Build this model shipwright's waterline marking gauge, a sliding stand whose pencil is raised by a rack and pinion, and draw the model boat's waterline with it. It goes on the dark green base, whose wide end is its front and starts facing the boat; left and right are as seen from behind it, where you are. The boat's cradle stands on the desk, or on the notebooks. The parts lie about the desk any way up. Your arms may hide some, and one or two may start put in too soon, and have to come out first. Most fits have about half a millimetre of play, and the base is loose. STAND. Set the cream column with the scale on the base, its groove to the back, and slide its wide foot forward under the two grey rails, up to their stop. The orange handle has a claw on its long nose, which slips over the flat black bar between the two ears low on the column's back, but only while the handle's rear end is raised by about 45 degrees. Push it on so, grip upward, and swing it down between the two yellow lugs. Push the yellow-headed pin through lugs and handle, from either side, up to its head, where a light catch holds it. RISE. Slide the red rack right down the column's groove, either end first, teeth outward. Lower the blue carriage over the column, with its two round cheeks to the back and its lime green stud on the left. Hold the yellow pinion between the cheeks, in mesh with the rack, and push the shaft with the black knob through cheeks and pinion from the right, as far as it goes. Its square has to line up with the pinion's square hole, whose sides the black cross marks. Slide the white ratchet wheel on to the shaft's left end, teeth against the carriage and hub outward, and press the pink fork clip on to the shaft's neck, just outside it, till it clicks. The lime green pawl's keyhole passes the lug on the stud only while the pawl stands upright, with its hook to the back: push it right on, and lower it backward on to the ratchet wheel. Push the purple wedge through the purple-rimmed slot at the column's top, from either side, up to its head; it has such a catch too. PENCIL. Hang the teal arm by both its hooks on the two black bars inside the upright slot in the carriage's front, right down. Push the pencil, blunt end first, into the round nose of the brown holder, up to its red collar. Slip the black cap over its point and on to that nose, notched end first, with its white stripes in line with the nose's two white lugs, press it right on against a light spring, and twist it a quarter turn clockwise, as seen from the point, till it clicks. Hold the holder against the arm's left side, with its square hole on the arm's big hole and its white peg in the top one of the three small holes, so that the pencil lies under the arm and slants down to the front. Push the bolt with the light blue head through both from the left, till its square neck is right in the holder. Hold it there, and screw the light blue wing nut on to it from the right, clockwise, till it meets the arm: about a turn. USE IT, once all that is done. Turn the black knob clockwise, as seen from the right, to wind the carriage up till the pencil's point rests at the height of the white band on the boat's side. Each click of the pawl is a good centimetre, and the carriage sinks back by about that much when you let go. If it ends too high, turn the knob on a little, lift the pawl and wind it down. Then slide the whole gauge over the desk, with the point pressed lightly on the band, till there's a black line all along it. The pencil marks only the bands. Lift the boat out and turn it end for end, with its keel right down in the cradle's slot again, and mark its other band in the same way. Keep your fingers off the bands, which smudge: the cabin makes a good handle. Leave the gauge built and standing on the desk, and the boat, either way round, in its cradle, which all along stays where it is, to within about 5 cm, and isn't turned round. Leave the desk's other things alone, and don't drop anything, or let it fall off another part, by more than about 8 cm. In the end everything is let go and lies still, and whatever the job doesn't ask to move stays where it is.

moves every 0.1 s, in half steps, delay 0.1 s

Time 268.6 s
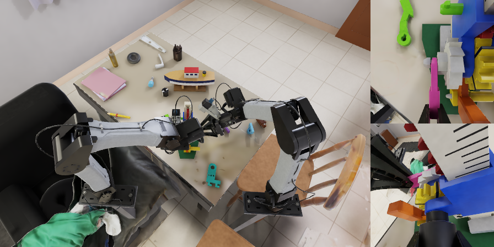C558 R508695357411542482503545589036 L487696347500588548600501498009

R497498492 L500486530512494500492
R497498492 L498486530512494500492
R497498492 L498486530512494500492
R497498494 L498486530512494500492
R497498494 L498486530512494500492
R497498494 L498486530512494500492
R497498494 L500486530512494500492
R497498494 L498486530512494500492
R497498494 L498486530512494500492
R497498494 L500486530512494500492
R497498494 L498486530512494500492
R497498494 L498486530512494500492
R497498494 L500486530512494500492
R497498494 L500486530512494500492
R497498494 L502488531512496502492
R499498494 L501488535512496502492
R499498494 L503488539512496500492
R497498495 L503488539512496500492
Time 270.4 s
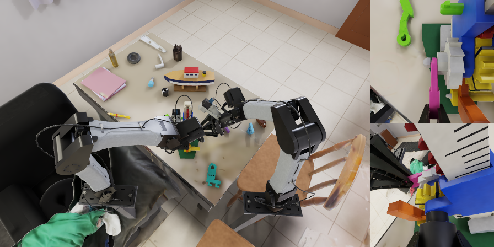C558 R508696357411542482503545589036 L487696347500588548600501497009

R497498495 L503488539512494500492
R497498495 L503488537514494500492
R497498494 L503488537514494500492
R497498494 L503488537514494500492
R497498494 L503488537514494500492
R497498494 L503488537514494500492
R497498494 L503488537514494500492
R497498494 L503488537514494500492
R497498494 L503488537514494500492
R497498494 L503488537514494500492
R497498494 L503488537514494500492
R497498494 L503488537514494500492
R497498494 L501488535516496500492
R497498494 L502488531518496502492
R497498494 L501488536518496502492
R497498494 L502488541518496502492
R497498494 L502488541518496502492
R497498494 L502488541518496502492
R497498494 L502488541518496502492
R497498494 L502488541518496502492
R497498494 L502488541518496502492
R497498494 L502488541518496500492
R497498494 L502488541518496500492
R497498494 L502488541518496502492
R497498494 L500488540518496502492
R497498494 L502488541518496500492
R497498494 L502486541518496500492
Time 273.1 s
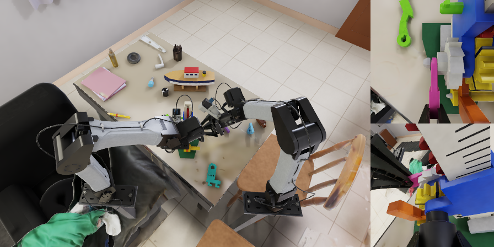C558 R509696357411542483503544590036 L487696347500588548600502497009

R497498494 L502486541518496500492
R497498494 L502488541518496500492
R497498494 L500500500500500500492
R497498494
R497498494
R497498494
R497498494 L502496512506498499492
R497498494 L501494518510498499492
R497498494 L503490525514498500492
R497498494 L502488529518498500492
R497498494 L501486535520496501492
R497498494 L501486538520496501492
R497498494 L502486543520496501492
R497498494 L502488543520496501492
R497498494 L502486543520496501492
R497498494 L502486541520496501492
R497498494 L502486541520496501492
R497498494 L502486541520496501492
R497498494 L502486541520496501492
R497498494 L502486541520496501492
R497498494 L502486541520496501492
R497498494 L500486540520496501492
R497498494 L500486540520496501492
R497498494 L502486541520496501492
R497498494 L502486541520496501492
R497498494 L500486540520496501492
R497498494 L500500500500500500492
R497498494
R497498494
R497498494
R497498494 L502496512506498499492
R497498494 L503492519510498499492
R497498494 L503490525514498500492
R497498494 L502488529518498500492
R497498494 L503486535520496501492
R497498494 L503486539520496501492
R497498494 L502486543520496501492
R497498494 L502486543520496501492
R497498494 L502486543520498501492
R497498494 L502486543520498501492
R497498494 L502486543520496501492
R497498492 L502486541520496501492
R497498492 L502486541520496501492
R497498492 L502486541520496501492
R497498492 L502486541520496501492
R497498492 L502486541520496501492
R497498492 L502486541520496501492
R497498492 L502486541520496501492
R497498492 L502486541520496501492
R497498492 L502486541520496501492
R497498492 L500500500500500500492
R497498492
R497498492
R497498492 L502498502
R499500492 L503496510508500501492
R501502492498498500490 L501494518516500502492
R499502490 L503490525518498500492
R500502488496498501490 L500486532520494501492
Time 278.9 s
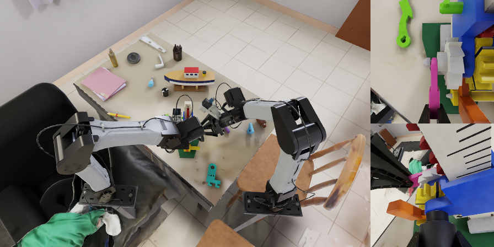C558 R509696357411542483503543590036 L487696347500588548600502496009

R500502488494498501490 L502486531532494500492
R500502488494498501490 L502488529542494500492
R500502488494498501490 L500490528549494499492
R498502486494498501490 L498488528551494499492
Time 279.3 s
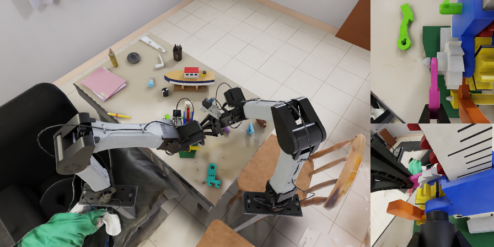C558 R509696358411542483503543590036 L488697348499582557600503497009

R498502488494498501490 L498488526549494497492
R498502488 L497486524547494496492
R498502488 L497484524545494496492
R497502490496498501490 L497482524543494498492
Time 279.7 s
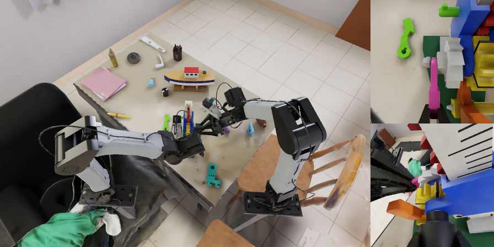C558 R509696358411542483504543590036 L488699348501572570600502497009

R497502490 L495476523526494500492
R497502490 L495470523512494500492
R498502488 L497466524498494498492
R498502488 L499464522490494499492
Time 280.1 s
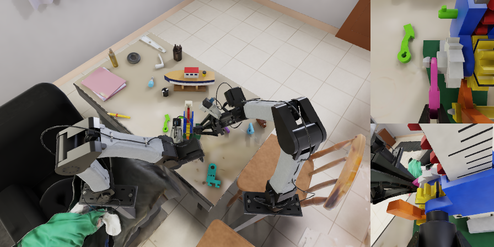C558 R509695358411542483503543590036 L488699348500570572600504497009

R498502488494498501490 L499464524484494496492
R498502486494498501490 L501464524482494496492
R498502486494496501490 L500466526482496496492
R498502484494496501490 L500468528482496496492
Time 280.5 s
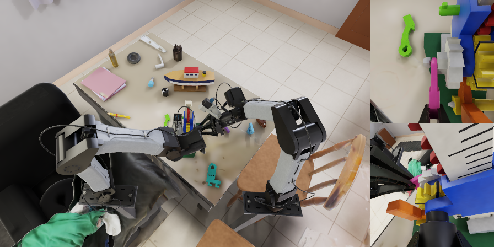C558 R509696358411542483503543590036 L488697348498581559600504497009

R496502485494496501490 L500472528492496497492
R496502485494496501490 L500476530503496496492
R496502485494498501490 L498480530510496497492
R496502485494498501490 L498480530512496498492
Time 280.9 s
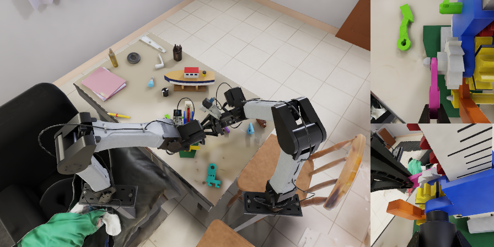C558 R509696358411542483503543590036 L488696348499585552600504496009

R498502486494496501490 L498480530512494498492
R498502486494496501490 L498480530512494498492
R496502485494496501490 L498480530512494498492
R496502485494498501490 L498480530512494498492
R496502485494496501490 L498480530512494498492
R498502486494496501490 L498480530512494498492
R496502485494496501490 L498480530512494498492
R496502485494496501490 L498480530512494498492
R496502485494498501490 L498480530512494498492
R496500485494498501490 L498480530512494498492
R496502485494496501490 L498480530512494498492
R496502485494496501490 L502480529513494496509
R496502485494498501490 L504480527515494494500
R496502485494498501490 L504480527515494496500
R496502485494496501490 L504480527515494496500
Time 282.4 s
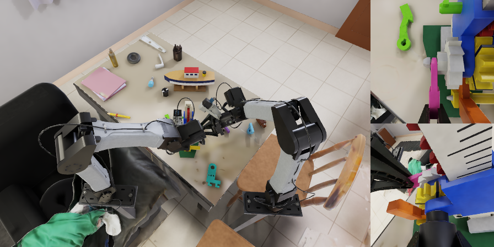C558 R509696358411543483503543590036 L488696348499585552600504496009

R498502486494498501490 L502476527515494496500
R496502485494498501490 L502474527515494496500
R496502485494496501490 L502470529515494496500
R496502485494496501490 L502466529515494496500
R496502485494498501490 L500462530515494496500
R498500488494498501490 L500458532514494498500
R498500488494498501490 L501456535515494496500
R499502490494498501490 L503454537515494496500
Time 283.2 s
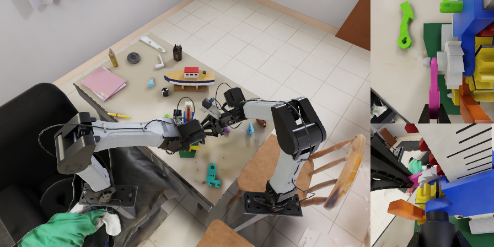C558 R509695357411542483503543590036 L487696347498587550600504496009

R499502490494498501490 L501452538517494496500
R499502490 L500450542518494499500
R499504490 L502450545520494499500
R499504490 L502450547520494499500
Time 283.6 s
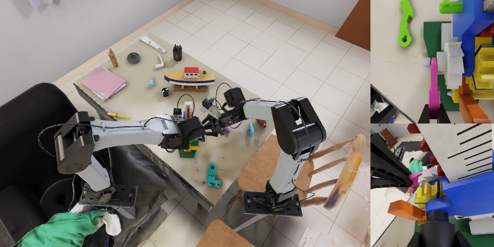C558 R509695357411542482502543590036 L487695347498588547600504496009

R499504490 L501452549520494499500
R499504490 L501452551523494497500
R499504490 L500456546520496499500
R499504490 L498460544520496501500
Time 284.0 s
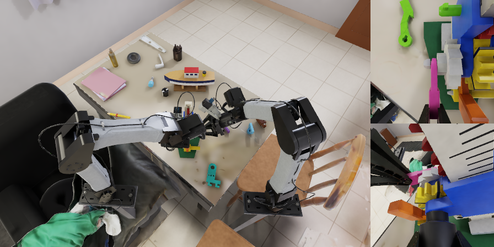C558 R509695357411542482502543590036 L487694347498589545600505495009

R499504490 L500460544520494499500
R499504490 L500462544522494499500
R499504490 L500462544522494499500
R499504490 L500462544522494499500
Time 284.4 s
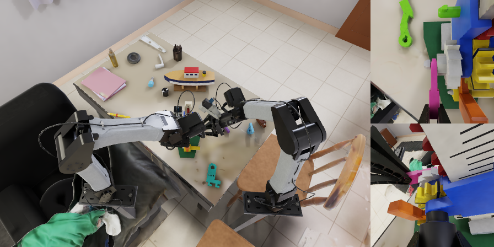C558 R509695357411542482502543590036 L487694347498590544600505494009

R499504490 L500462544522492499500
R499504490 L500464542522492499500
R499504490 L500464542522492499500
R499504490 L500464542523492497500
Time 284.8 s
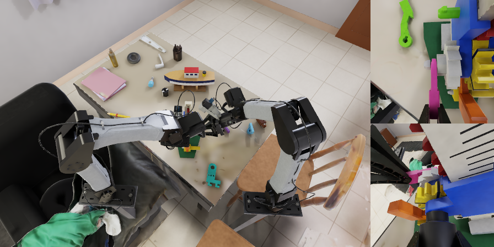C558 R509695357411542482502543590036 L487693347498590544600505494009

R499504490 L498464542523492497500
R499504490 L498464542523492497500
R499504490 L498464542523492497500
R499504490 L498464542523492497500
R499504490 L498464542523492497500
R499504490 L498464542523492497500
R499504490 L498464542523492497500
R499504490 L500500500500500500500
R499504490
R499502490
R499502494 L501496506
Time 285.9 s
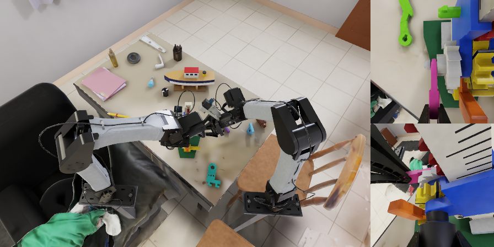C558 R509696357411542482502543590036 L487694347498590543600505494009

R499500494 L501496506
R501500496498500500490 L499498506504500501490
R500502498 L499498506
R501502496 L499498510506498501492
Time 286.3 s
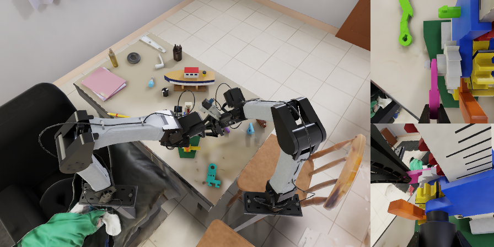C558 R509696357411542482502543590036 L487694347498590543600505494009

R499502492 L500500514506498501492
R500502488496498501490 L499500522510496499492
R498502484494496501490 L498500528512494500492
R498500484494496501490 L498500526512494500492
R497500481492496503490 L498500532514494500492
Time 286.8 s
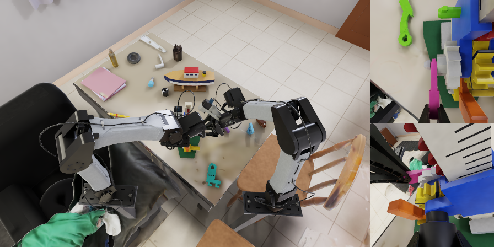C558 R509696357411542482502543590036 L487694347498590543600505494009

R497500477492494503490 L497500536516492500492
R495500475492494503490 L498500532520492501492
R495500475492494503490 L496500530526492500492
R495500475492494503490 L496500530534492501492
